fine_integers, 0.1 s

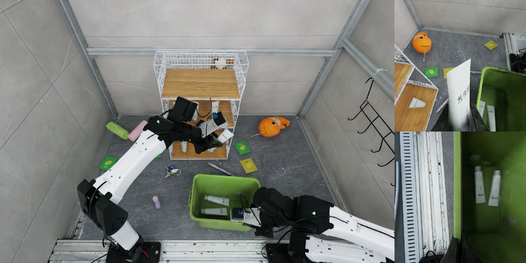R 70 -104 160, 11 50 -86, 99 -8 8, 3. L 294 -12 327, 15 -81 -57, -98 -18 0, 21. Camera -129 59 883, 65 1 -76, 1 -100 0
7045,-10447,16040,-20116,-19029,-6305,293,29406,-1160,32705,18085,-15049,9551,2096

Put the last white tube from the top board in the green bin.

7042,-10463,16056,-20121,-19031,-6299,0,26745,-439,29585,18372,-16181,9066,0
